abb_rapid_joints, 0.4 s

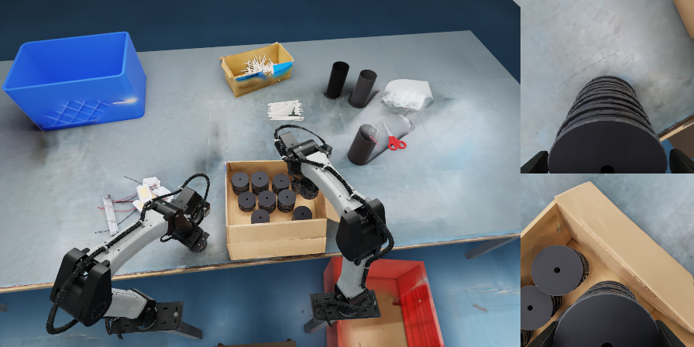R joints 23 106 97 -74 27 69, 370 -235 185, 28 -38 -88, -75 -66 5, 67. L joints -30 84 54 -54 1 4, 225 177 84, 9 -6 -99, -57 -82 0, 87. Camera -125 -37 996, 55 -3 -84, -6 -100 0
T_ROB_R: MoveAbsJ [23.4,105.7,97.0,-74.5,27.4,69.2], vmax, fine, tool0;
T_ROB_R: g_MoveTo 67.5;
T_ROB_L: MoveAbsJ [-30.3,83.8,54.4,-54.2,0.5,4.5], vmax, fine, tool0;
T_ROB_L: g_MoveTo 87.4;

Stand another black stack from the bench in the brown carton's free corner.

T_ROB_R: MoveAbsJ [23.3,105.1,95.2,-72.6,27.4,69.3], vmax, fine, tool0;
T_ROB_R: g_MoveTo 26.2;
T_ROB_L: MoveAbsJ [-30.2,83.8,54.6,-52.3,0.6,4.6], vmax, fine, tool0;
T_ROB_L: g_MoveTo 83.7;
